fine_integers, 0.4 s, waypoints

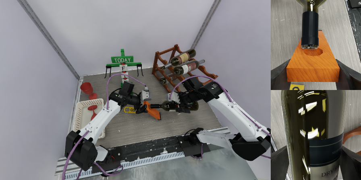R 199 -209 204, 15 37 -92, 98 -16 10, 74. L 228 -5 206, -15 -87 -47, -99 16 1, 62. Camera -27 107 824, 53 -8 -84, -17 -99 -1
19883,-20927,20404,-21978,-19056,-5421,7393,22777,-525,20640,14156,-16505,8317,6193

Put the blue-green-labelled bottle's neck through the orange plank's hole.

19874,-20903,20407,-21964,-19050,-5425,5850,23262,-850,20597,14214,-16430,8436,3969
